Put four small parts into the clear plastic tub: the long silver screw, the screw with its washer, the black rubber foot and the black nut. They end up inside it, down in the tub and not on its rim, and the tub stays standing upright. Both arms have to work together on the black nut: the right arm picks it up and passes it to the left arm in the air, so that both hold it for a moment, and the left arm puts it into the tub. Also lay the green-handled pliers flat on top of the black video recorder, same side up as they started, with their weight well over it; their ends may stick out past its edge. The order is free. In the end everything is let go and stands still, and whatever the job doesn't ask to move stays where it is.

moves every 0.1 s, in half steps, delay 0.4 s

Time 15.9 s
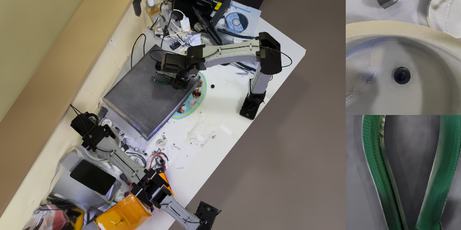C572 R502768373476597510534499594049 L427774313486597522581499558026

R553480511508522510500 L587462488503490503500
R552486514508522510500 L592486485500486500500
R552492516508522510500 L591500482499484498500
R547494519510522511500 L587510480499482498500
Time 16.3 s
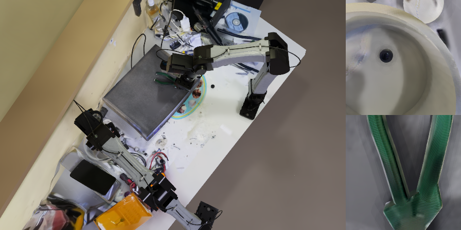C572 R507766372474596511539500592049 L435763313483595525583500556026

R542494520509520513500 L585514479500480498500
R540496520509518513500 L585512479500480500500
R540498520508518510500 L587512480500480500500
R540500520508518510500 L585512479500480500500
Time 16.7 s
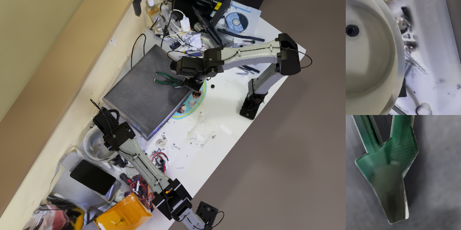C572 R515767372475596514545499590049 L447763313482595525581500559026

R540502522507516512500 L584514477500480500500
R540504522507516512500 L582516476500480500500
R540504522508518510500 L582518476500480500500
R538506523510520511500 L579522478500478502500
